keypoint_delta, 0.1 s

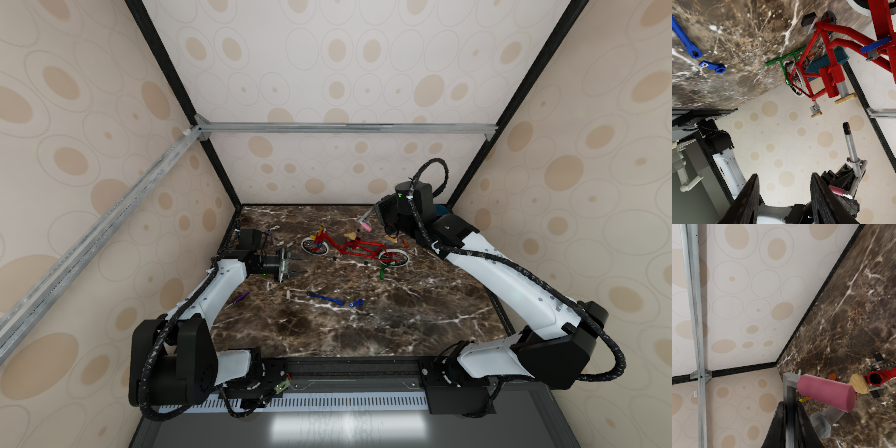R 133 444 446, -32 47 82, 40 85 -34, 9. L -97 601 328, 89 41 20, 1 -45 89, 36. Camera 793, 1 76 65, 100 -1 0

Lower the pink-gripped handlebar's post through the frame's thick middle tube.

R507515514516528492507512493 L500500500500498504500502496
